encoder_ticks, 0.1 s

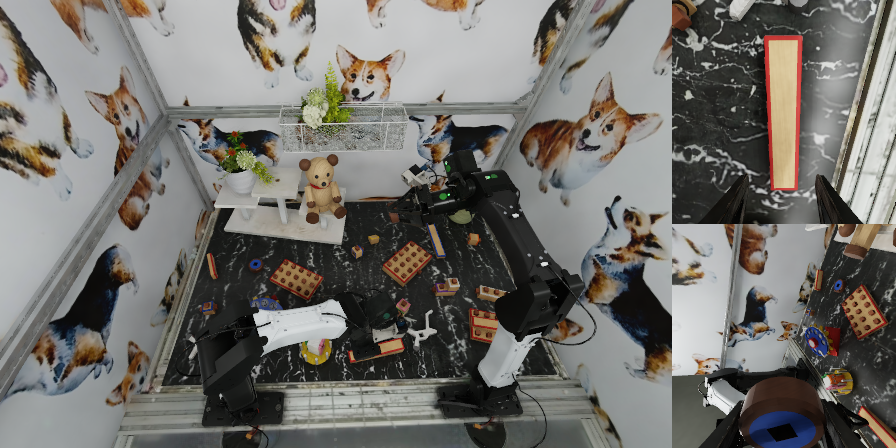R joints 9 104 117 -74 -70 14, 344 -84 372, 0 95 -31, 28 -30 -91, 51. L joints -66 96 65 -44 4 14, 130 -21 77, 4 -26 -97, -99 -16 0, 47. Camera -130 71 884, 65 -2 -76, -3 -100 0
2153,3235,3374,1211,1255,2205,51,1295,3140,2789,1545,2097,2208,47

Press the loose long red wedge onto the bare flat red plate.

2153,3235,3374,1211,1255,2205,9,1292,3145,2766,1566,2089,2199,48
